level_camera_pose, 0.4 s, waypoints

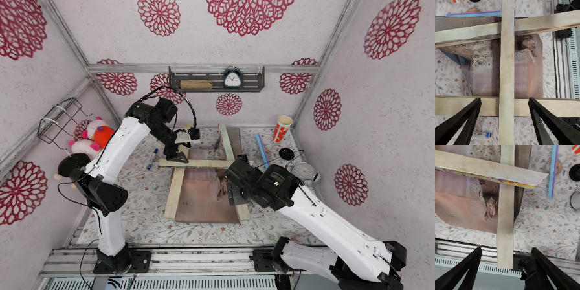R 92 546 242, -5 91 40, 99 -1 16, 81. L -126 535 403, 50 87 0, -2 1 -100, 75. Camera 796, 0 77 64, 100 0 0
R523636311495591540599499516081 L469634351550587500498501400075

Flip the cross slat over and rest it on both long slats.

R521655319495591541599499512080 L478651350549587498497499400075
